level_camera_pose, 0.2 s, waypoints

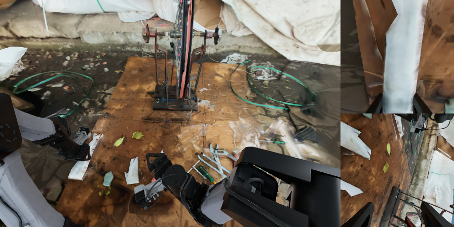R -64 531 186, -63 42 65, -31 -91 29, 71. L -404 668 259, 3 100 4, 100 -2 -7, 40. Camera 711, 0 79 61, 100 0 0
R484633297437542565469409529071 L399667315503600504600498493040

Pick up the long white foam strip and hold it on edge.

R484633297437542565469409529070 L407648320503600501599497510032
